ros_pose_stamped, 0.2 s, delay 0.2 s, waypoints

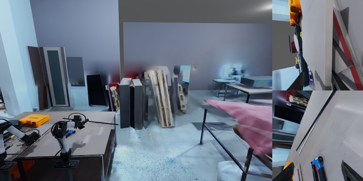R 437 -326 233, 89 -4 -46, -43 -43 -79, 81. L 323 291 80, 64 63 -43, -21 -39 -89, 46. Camera -1054 -956 1041, 97 -4 -24, -4 -100 0
right_pose: {position: {x: 0.4370, y: -0.3265, z: 0.2332}, orientation: {x: -0.717, y: 0.464, z: -0.450, w: 0.261}}
right_gripper: {position: 0.0813}
left_pose: {position: {x: 0.3228, y: 0.2909, z: 0.0797}, orientation: {x: -0.800, y: 0.275, z: -0.238, w: 0.477}}
left_gripper: {position: 0.0455}

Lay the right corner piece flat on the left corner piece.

right_pose: {position: {x: 0.4370, y: -0.3270, z: 0.2329}, orientation: {x: -0.717, y: 0.463, z: -0.447, w: 0.265}}
right_gripper: {position: 0.0819}
left_pose: {position: {x: 0.3243, y: 0.2537, z: 0.1023}, orientation: {x: -0.805, y: 0.257, z: -0.270, w: 0.461}}
left_gripper: {position: 0.0459}
